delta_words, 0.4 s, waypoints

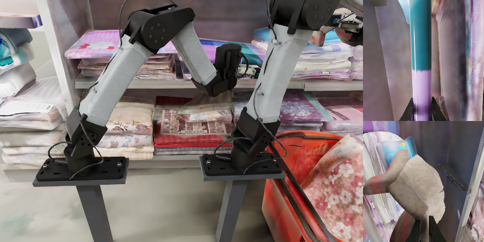R 500 96 730, -8 12 99, 1 -99 12, 12. L 186 254 813, 20 -3 98, -8 100 4, 20. Camera 319, 2 54 84, 100 -3 0

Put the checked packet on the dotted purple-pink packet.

R right 0 tipaway 0 close 12 L left 4 up 28 near 21 tipnear 1 tipleft 14 close 20
